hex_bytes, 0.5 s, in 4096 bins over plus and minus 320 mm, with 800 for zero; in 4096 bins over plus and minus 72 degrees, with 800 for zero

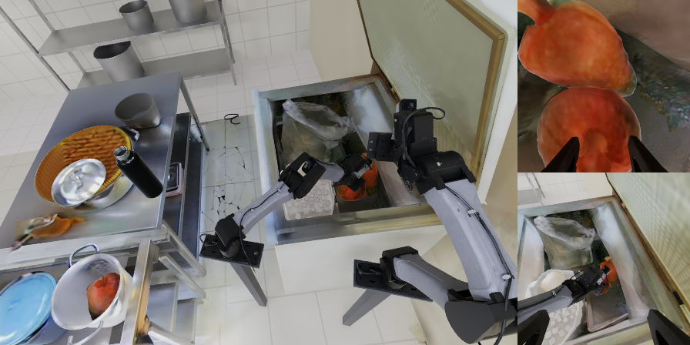R 287 566 483, 16 57 81, 98 -1 -19, 92. L 315 1062 678, 47 82 33, 58 0 -82, 48. Camera 1222, -10 80 59, 99 13 0

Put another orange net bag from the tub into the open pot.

8008008008008008000007EC7EF7EE8077FC802FFF
